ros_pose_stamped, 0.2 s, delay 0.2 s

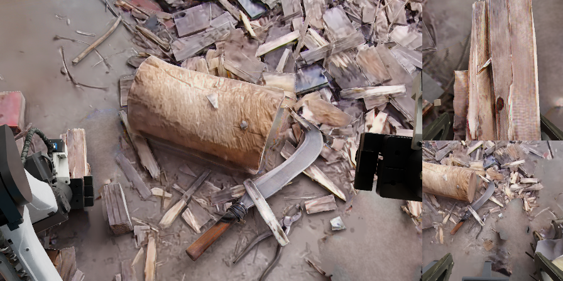R 275 -207 487, 48 2 -87, 1 -100 -1, 93. L 319 360 37, 48 19 -86, 22 -97 -9, 93. Camera 47 -5 990, 41 5 -91, 13 -99 0
right_pose: {position: {x: 0.2746, y: -0.2069, z: 0.4872}, orientation: {x: -0.968, y: -0.006, z: -0.250, w: 0.008}}
right_gripper: {position: 0.0932}
left_pose: {position: {x: 0.3190, y: 0.3604, z: 0.0367}, orientation: {x: -0.959, y: -0.094, z: -0.256, w: 0.074}}
left_gripper: {position: 0.0932}

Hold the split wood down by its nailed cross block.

left_pose: {position: {x: 0.3187, y: 0.3631, z: 0.0312}, orientation: {x: -0.960, y: -0.094, z: -0.258, w: 0.053}}
